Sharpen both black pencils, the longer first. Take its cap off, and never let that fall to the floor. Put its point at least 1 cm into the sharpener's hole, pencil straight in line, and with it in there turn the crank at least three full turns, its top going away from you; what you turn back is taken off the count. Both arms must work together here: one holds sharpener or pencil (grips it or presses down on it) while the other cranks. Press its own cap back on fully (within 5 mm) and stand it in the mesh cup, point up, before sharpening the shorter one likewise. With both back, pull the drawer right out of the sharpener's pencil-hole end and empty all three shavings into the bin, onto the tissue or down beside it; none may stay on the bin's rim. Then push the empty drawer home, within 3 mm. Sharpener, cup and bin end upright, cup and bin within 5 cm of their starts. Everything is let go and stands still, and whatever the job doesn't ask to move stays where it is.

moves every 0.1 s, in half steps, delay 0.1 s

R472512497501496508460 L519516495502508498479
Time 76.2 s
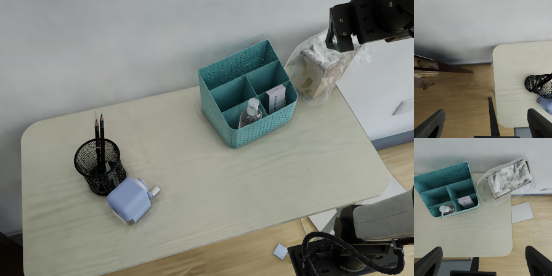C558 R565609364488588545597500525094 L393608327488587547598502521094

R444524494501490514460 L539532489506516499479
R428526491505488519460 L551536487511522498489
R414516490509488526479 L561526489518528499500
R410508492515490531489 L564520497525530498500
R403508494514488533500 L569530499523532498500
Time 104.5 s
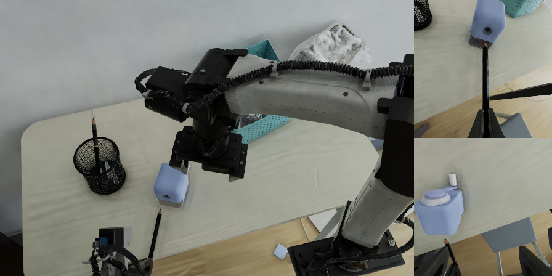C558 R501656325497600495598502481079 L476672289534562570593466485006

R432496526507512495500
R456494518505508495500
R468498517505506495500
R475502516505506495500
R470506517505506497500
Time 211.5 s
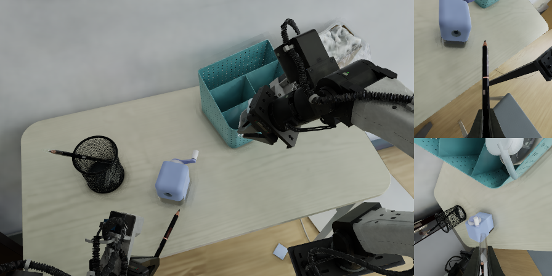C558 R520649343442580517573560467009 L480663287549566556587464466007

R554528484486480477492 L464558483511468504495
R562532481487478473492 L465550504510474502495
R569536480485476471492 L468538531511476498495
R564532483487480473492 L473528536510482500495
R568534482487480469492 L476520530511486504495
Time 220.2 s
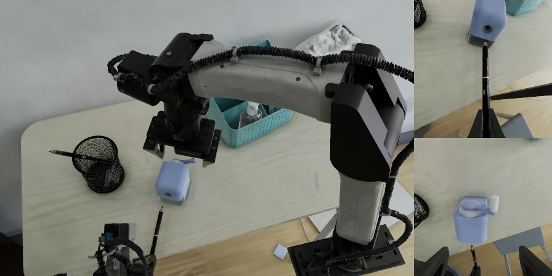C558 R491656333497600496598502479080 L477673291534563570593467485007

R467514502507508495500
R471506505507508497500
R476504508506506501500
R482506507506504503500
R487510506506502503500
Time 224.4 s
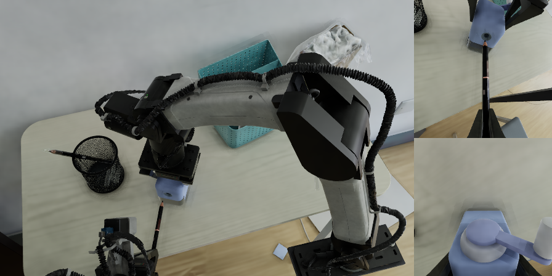C558 R486674331500600500597500477056 L478671293533562571593465488007

R500492500
R500488500
R500484500
R500480500
R500480500
R500480500
R500480500
R500480500
R498482500
R498486500
R500490500
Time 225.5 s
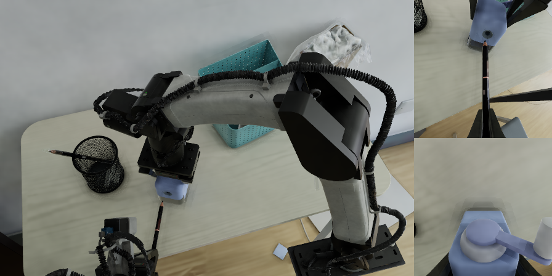C558 R485672331501600500597499477056 L478671293533562571593465488007

R500494500
R498494500
R498496502
R498496502
R498496502
R498496502
R498496502
R498496502
R498496502
R498496502
R498496502 L504500503500498500500
R498496502 L509500506500496502500
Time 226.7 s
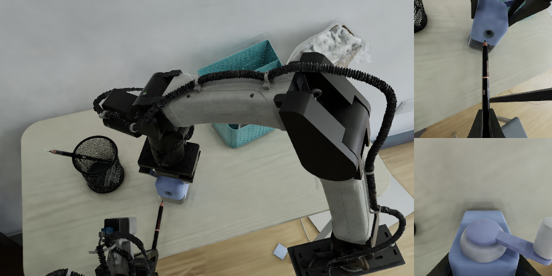C558 R486672331501600500597499477056 L478671293533562571593465488007

L511500508
L510498510500494502500
L508500512500494502500
L504500509
L499502504
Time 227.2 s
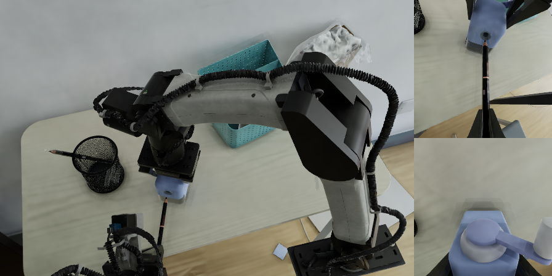C558 R486671331501600500597499477056 L481671295530563572594466490007

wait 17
L498500502
L497500504500498500500
L497500504
L499500506
L499500506
L499500504
hold
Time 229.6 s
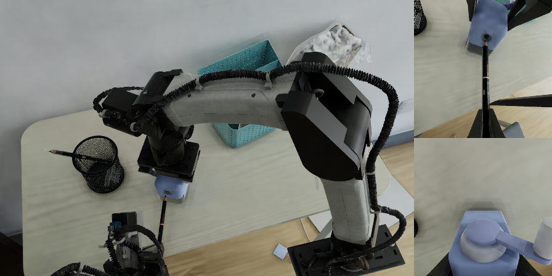C558 R486671331501600500597499477056 L481671296529563572594466492007

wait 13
R497500493
R496500489
R495500485500498500500
R491500480
R491500480500496500500
R491500480
R493500480500496500500
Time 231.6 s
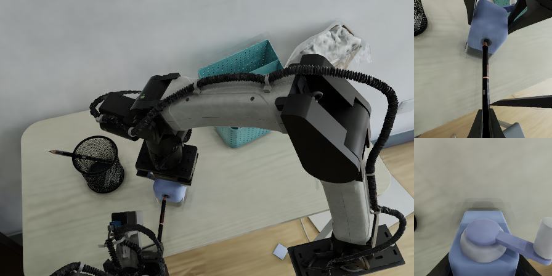C558 R485671329501600500598499479056 L481671296529563572594466492007

R491500480
R491500480500496500500
R491500480500496500500
R495500485
R496500489
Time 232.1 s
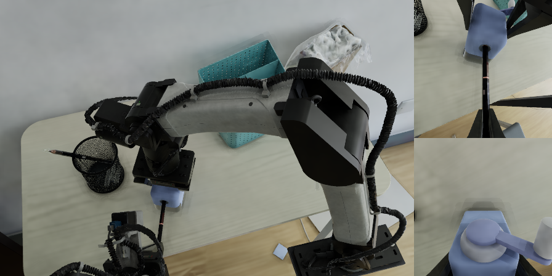C558 R483671326501600500599499483056 L481671296529563572594466492007

R497500493
R499500496
R497500495
R499500494
R499500494
R499500496
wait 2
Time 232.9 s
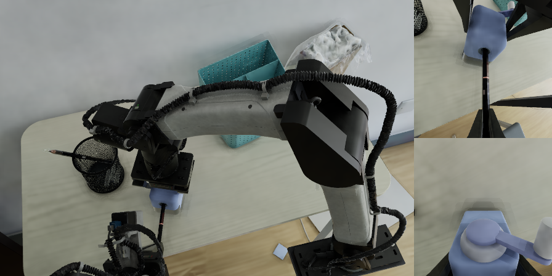C558 R483671325501600500599499483056 L481671296529563572594466492007

hold
R501500496500492500490 L500500500500500500490
R499500494500486500490
R500500488500486500490
R499500486500488500490
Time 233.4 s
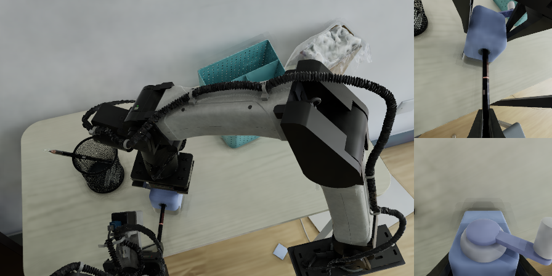C558 R483671325501600500599499484056 L480671296529563572594466492007

R501500484500490500490
R501502484500492500490
R503502482498494500490
R504502480
R506502481
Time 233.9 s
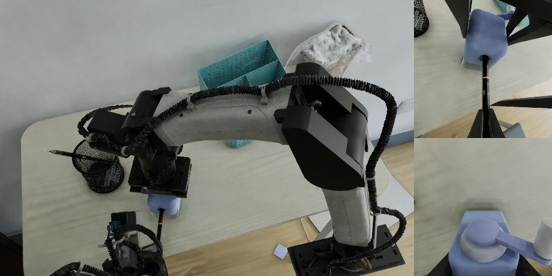C558 R482671322500600501599500488056 L480671296528563573594467492007

R505504483
R507508485 L504504499
R507514485 L504508499
R509518485 L504510499
R508520487 L504512499
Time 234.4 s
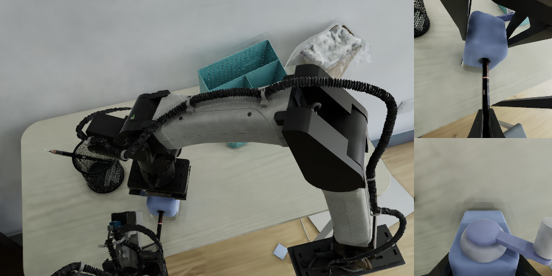C558 R481672321500600501599500489056 L480671296527563573594468492007

R508516487 L504508499
R508514487 L504506499
R506512487496498497525 L504504499499500494540
R506510487496498497525 L504504499499500494540
R508510487496498497516 L502504498499500496540
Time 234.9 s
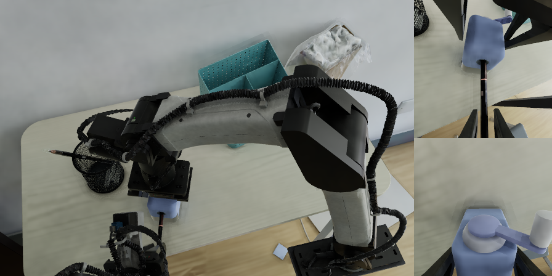C558 R481672321500600501599501489063 L480672296527563573595468492019

R510512492 L500506498499500496538
R511512494 L498506498498500498530
R511512494 L496508499498500500512
R507508495 L494508499
R505506497 L496506499
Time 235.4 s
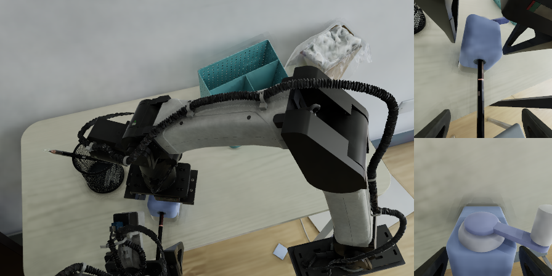C558 R482673320500600501599500489080 L481672296529563573594466492082

L496502499
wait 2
R501476506
R502452513
R503428527493502505500 L497500514502500509500
R503408539486504512500 L499500526503500517500
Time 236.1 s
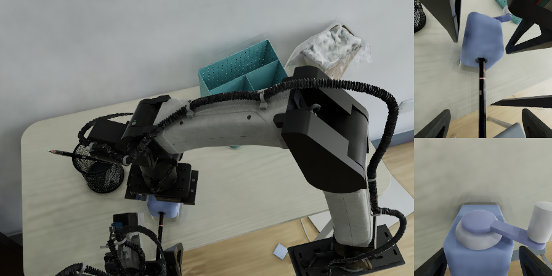C558 R482672320500600500599500489080 L481673296528563572594466492082

R509420538486504510500 L501500527503500517500
R513434541477506514500 L512496537504504525500
R514450537468504517500 L520490548506506532500
R511454541461506523500 L519490562507506540500
R505452548460508529500 L515492564506508546500
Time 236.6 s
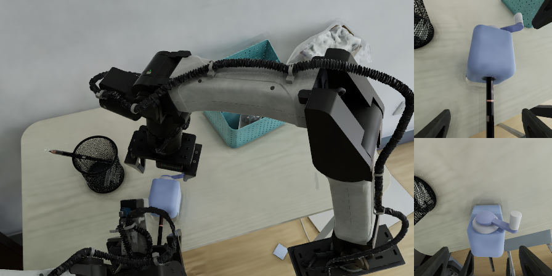C558 R483661329490599489598508481080 L480674304518565574598478496082

R500454543460506531500 L511494559505508542500
R495454538457504533500 L510494557504508535500
R494460533457502533460 L506496554501508527500
R494470531456504530460 L508496554501508518500
R495488505461500521473 L513496553500510512500
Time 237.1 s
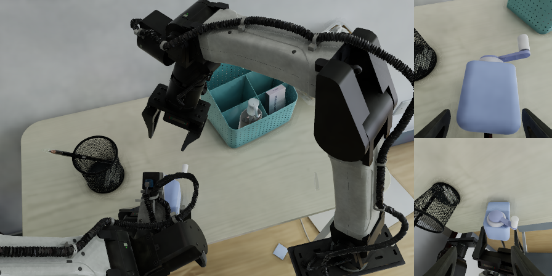C558 R484652341467590471592523468051 L480675317504566575600498496082

R493494482469498515493 L523494551501510504500
R492496476478496510500 L530488536504510499500
R493502480483496505500 L533484522505508497500
R499506486487496502500 L532484514505508497460
R502508488490496500500 L528484511503506496460
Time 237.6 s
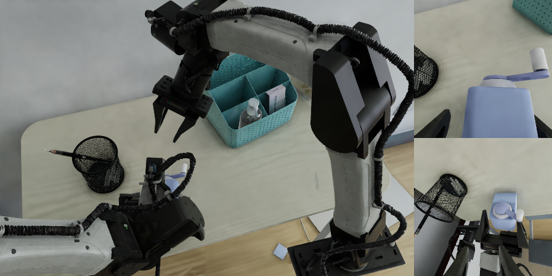C558 R483649342459583462589527463034 L479676323502567574600503494072

R502510488490496498500 L524486511503504496460
R504510491490496498500 L523486508503504496460
R504510491492496499500 L519486508505502495460
R503512494494498497500 L513486506505502497460
R500512498 L511488506
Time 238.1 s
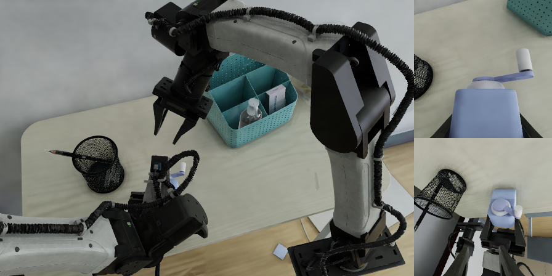C558 R483649340459581459589527464034 L481676323504567574600503492057

R502508500 L509490506
R502504500 L506474503
L502458502
L495442495496504499490
L486430489491508502490
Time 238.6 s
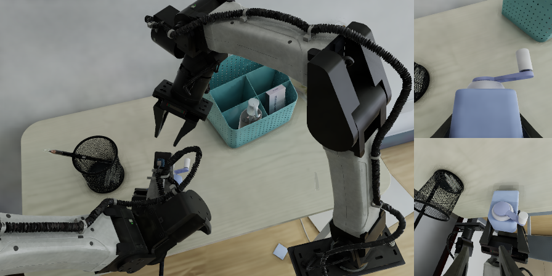C558 R483650340460581457590525464034 L484673324506566575600501491057

L474424477483516505490
L469434472478520510490
L467460470477520512490
L469474468475520514490
L470482466475520514490
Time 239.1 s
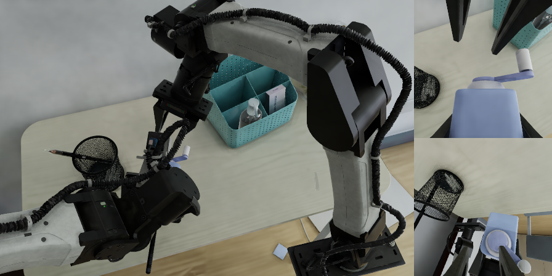C558 R483650340460581457590525464034 L483659323513570570598499483057

L473476469478518510490
L477472471482516507490
L480476474485514505490
L480480476487512506490
L480482478487510504490
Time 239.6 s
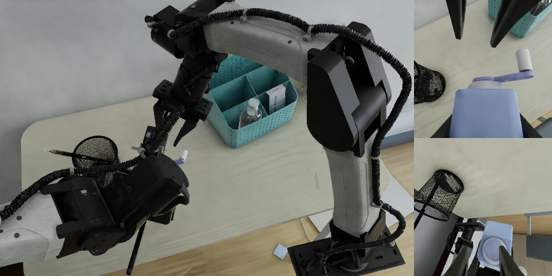C558 R483650340460581457590525464034 L481655320515577562596502474057

L482478478487510504490
L481474480487510502490
L485476481490508500490
L485484483492506501490
L487490483494504501490
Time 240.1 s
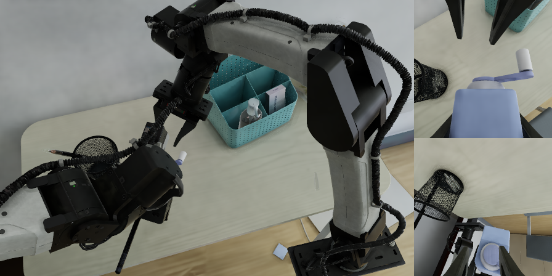C558 R483650340460581457590525464034 L479653319517580558595502469057

L488490486494502499490
L488488488
L490488490
L491488492
L495492495
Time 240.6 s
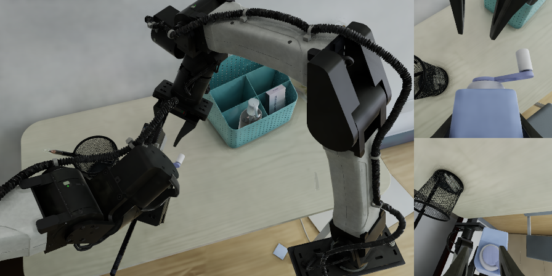C558 R483650340460581457590525464034 L478652317517581556595502468057

L496498497
hold
hold
hold
hold
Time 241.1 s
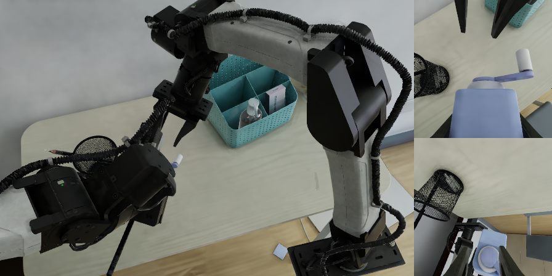C558 R483650340460581457590525464034 L478652317518582555595501468057

R519500485
R538502472
R533496476
R520482481507498507500
R509482483508498510500
R510490481507498507500
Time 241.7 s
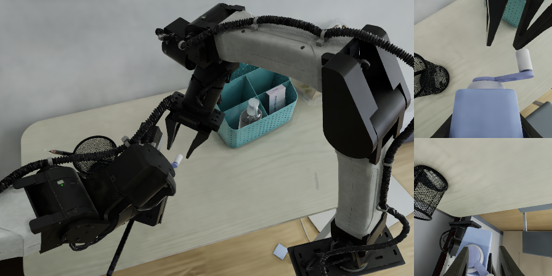C558 R490652334463581455591521463034 L478652317518582555595501468057

R499490482507498507500
R488488488506500509500
R482488487506500509500
R482490489507500507500
R482488489505500507500
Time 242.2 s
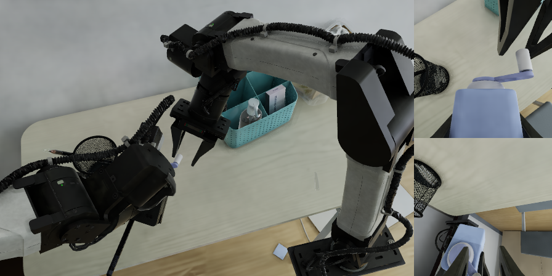C558 R492652330463581455591521464034 L478652317518582555595501468057

R482488489505500507500
R484488487505500507500
R484488485505502507500
R485486491505502507500
R486486497505502507500
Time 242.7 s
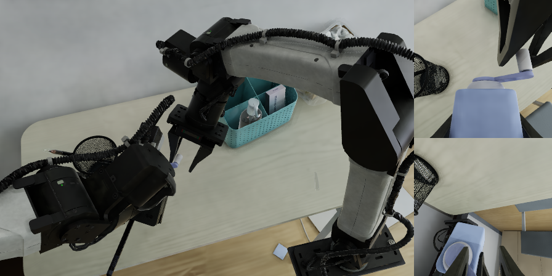C558 R491652327463581455591522464034 L478652317518582555595501468057

R487486502505500507495
R487488502505500507495
R487488502505500507495
R489488502505500507495
R491490502503500505495
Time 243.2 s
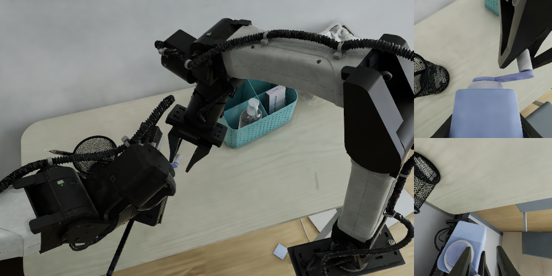C558 R490652327462581456590523464028 L478652317518582555595501468057

R496494501502500502495
R496498501502500502495
R498498502500500502495
R498498502500500502495
R500498500500500500495
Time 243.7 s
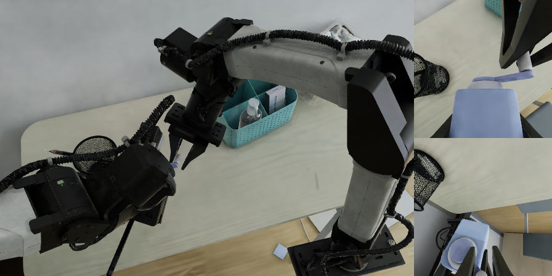C558 R489651327460581457590525464019 L478652317518582555595501468057

hold
hold
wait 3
R500498500500500500495
R500498500500500500495
R500498500500500500495
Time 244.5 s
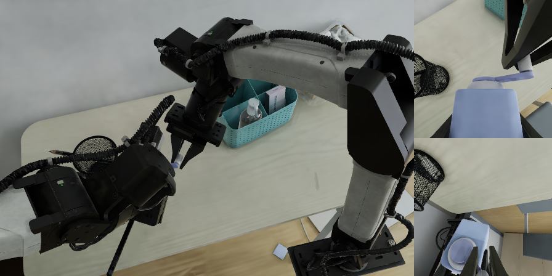C558 R489651327460581457590525464012 L478652317518582555595501468057

R500498500500500500495
R500498500500500500495
R500498500500500500495
R500498500500500500509
hold
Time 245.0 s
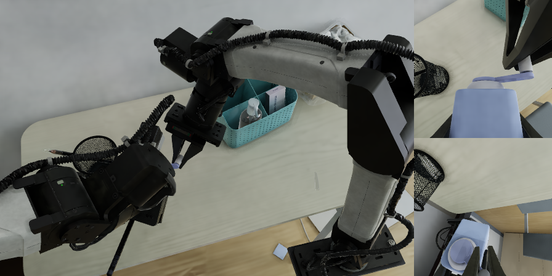C558 R489651327460581457590525464010 L478652317518582555595501468057

hold
hold
R495476507
R487456514
R468448520 L498504498
R449458523 L497516493495502505490
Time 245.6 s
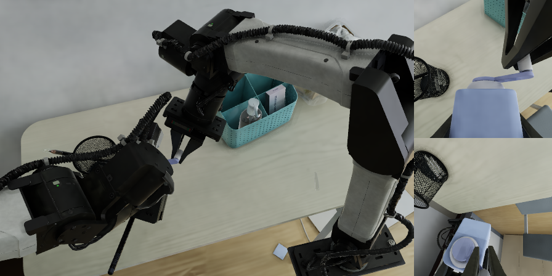C558 R489646329461583460590525465011 L478649318520579558595499469057

R431490520491500502500 L496526487490504508490
R419514518490500500509 L495528485488504508490
R412536516491500502500 L499528484488504508490
R406550515493500505500 L505522487491506504490
R421572508493502505500 L504510489496504501490
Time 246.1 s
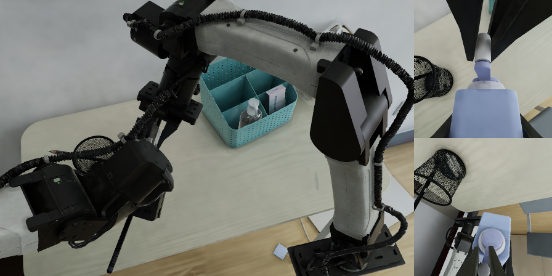C558 R478644333463583458591523465011 L476651319516581557595502470057

R426584505495502505500 L507500493
R441596501499502508500 L510492500
R451608499499502508500 L513486505505502493490
R465596500499502506500 L513486506505500493490
R484588499 L510484512509498494490
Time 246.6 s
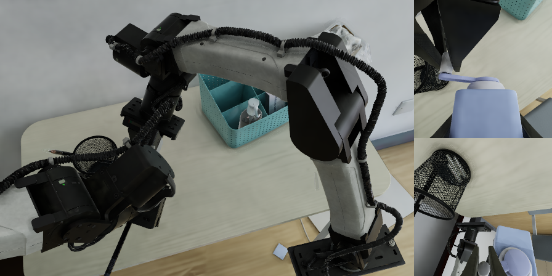C558 R471652331462582457590523464011 L476654316515584552595503468057

R497584495 L505484515509498496490
R505582493 L506484513509498496490
R503558496 L500488512507496497490
R504538499503498505500 L496490509506496499490
R506526499505498505500 L495492507
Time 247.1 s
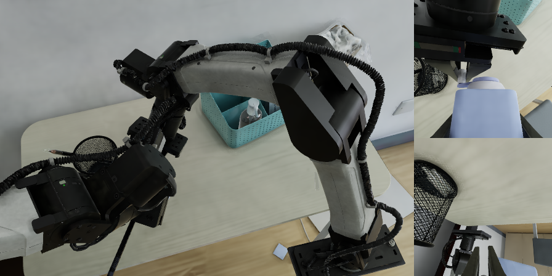C558 R471665329462581456590522463010 L478653317518582554594501467057

R515524495 L493494505
R518520493 L489496502
R520520493 L490498500
R520520493 L490500498
R521522494 L490500498
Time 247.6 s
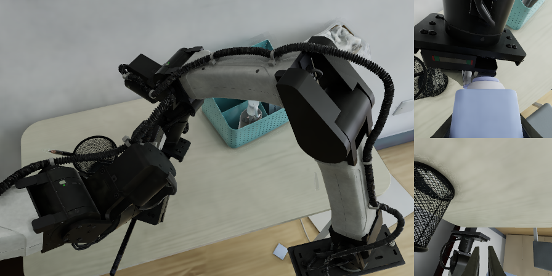C558 R473667328460581457590524463010 L478652318518581556595501468057

R519520495 L492500497
R514518499 L493502495
R510516502 L495504495
R508514503 L495504495
R508516503 L496504497
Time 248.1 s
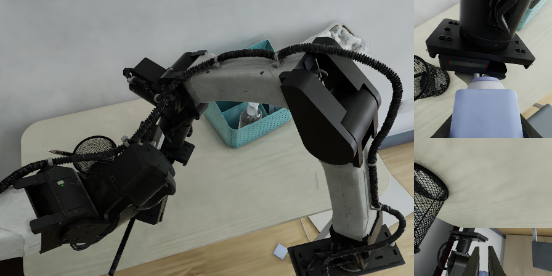C558 R475667327460581457590524463010 L478651318518581556595501468057

R508512501
R504508501
R502504502
hold
hold
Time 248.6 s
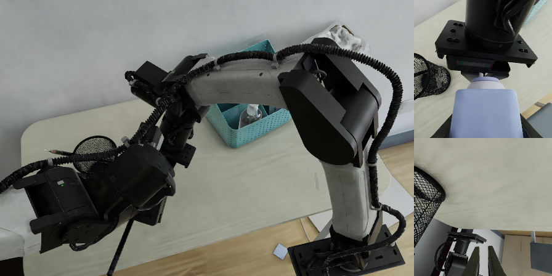C558 R475669327460581457590525465010 L477652317517581556595502468057

hold
R528500493
R552496485
R568482484
R567466490
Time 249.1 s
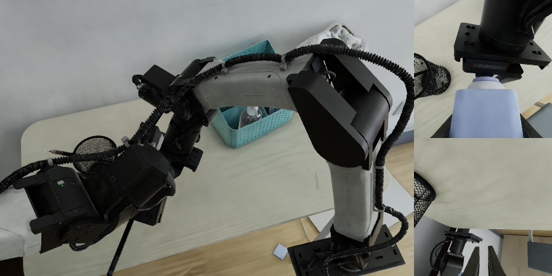C558 R480669324461581456590525465010 L477652317517581556595502468057

R560452495
R562446493
R552438495493500493500
R545432498493498493500
R528428501492498490500
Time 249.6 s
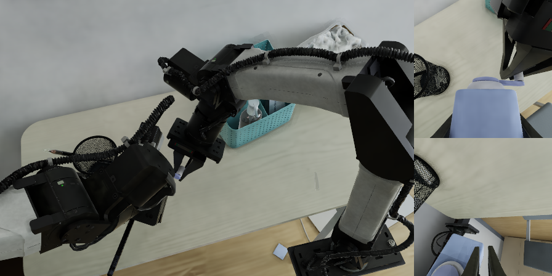C558 R489658325457581460589530465010 L478652317518581555595501468057

R515424505492498490500
R496428509492500490500 L494502499
R481438513490500490500 L492504499
R463462514486500489500 L491508496
R449480513486500489500 L489516492495500507490
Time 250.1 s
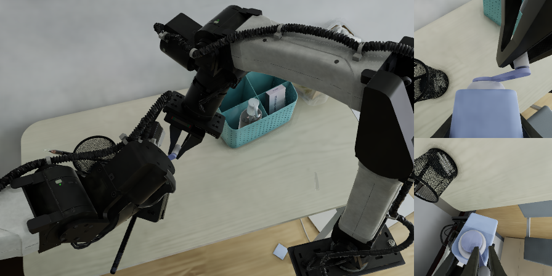C558 R488645329456582462589532466011 L479650318520579557595500468057

R434500514487500492500 L494518489493502505490
R424512516491502494500 L496518487491504504490
R418530515494504499500 L502516488492504501490
R420546514494504499500 L507510493494504497490
R424564513496506501500 L513504496497504495490
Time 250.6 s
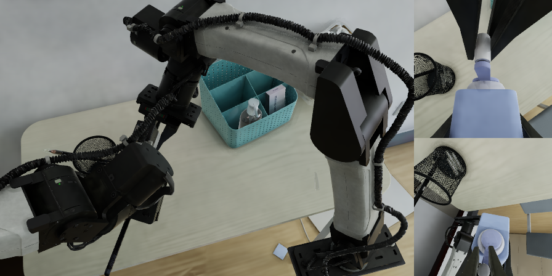C558 R478645332462582457591525466011 L475651317514582556595505470057

R424576513497504504500 L518496503501504492490
R440586507499504504500 L517490507503502492490
R455596500 L516488511505500493490
R479602490 L514488513507500493490
R497600485 L512484514509498496490
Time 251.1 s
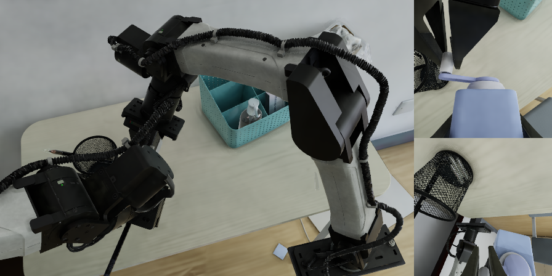C558 R470655332460581458590527466011 L476654315516584552594502467057

R518588479496504497500 L505484515511498496490
R533566476 L498488512508496499490
R543530477 L494490509506496501490
R548498482503502507500 L493494505
R551474487505502507500 L493496503
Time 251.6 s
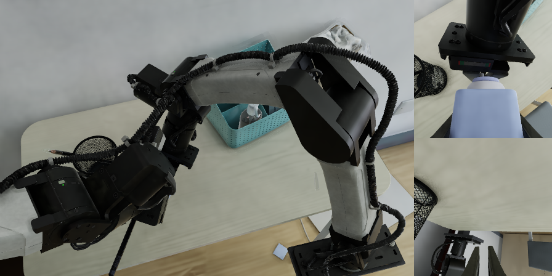C558 R478671326463581455591522465010 L478652317519582554595500468057

R557466490503502505500 L494496499
R558456494 L496498499
R558448494 L496498497
R552440495494500497500 L496498497
R545436496493498493500 L499498496
